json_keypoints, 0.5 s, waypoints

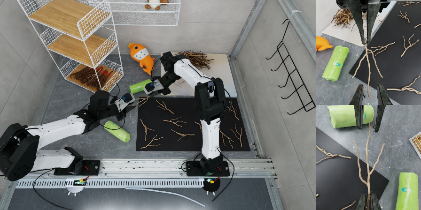R 332 -32 133, -23 63 -74, 81 55 22, 5. L 267 58 142, 52 -73 -45, -85 -47 -22, 19. Camera -173 -47 891, 51 -2 -86, 0 -100 3
{"right": {"points": [359.8, -107.9, 222.7, 322.4, -39.3, 130.8, 342.3, -25.7, 136.2]}, "left": {"points": [205.4, 145.3, 196.0, 250.5, 48.7, 137.5, 284.0, 67.2, 146.0]}}

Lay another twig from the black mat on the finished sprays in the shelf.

{"right": {"points": [359.2, -108.0, 222.7, 323.6, -38.3, 131.3, 339.7, -27.3, 135.6]}, "left": {"points": [205.9, 143.7, 195.1, 255.2, 49.1, 137.8, 282.5, 64.5, 144.9]}}
